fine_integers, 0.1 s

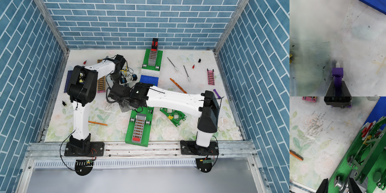R 189 73 185, 41 20 -89, 36 -93 -4, 30. L 387 137 19, 3 -13 -99, -97 -23 0, 9. Camera -171 13 890, 49 -3 -87, -1 -100 2
18939,7302,18504,-28910,-5292,-6818,2982,38706,13657,1869,23957,-18930,1686,925

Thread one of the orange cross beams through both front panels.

17466,10615,18154,-26457,-8393,-6810,3030,38706,13657,1869,23950,-18923,1671,0
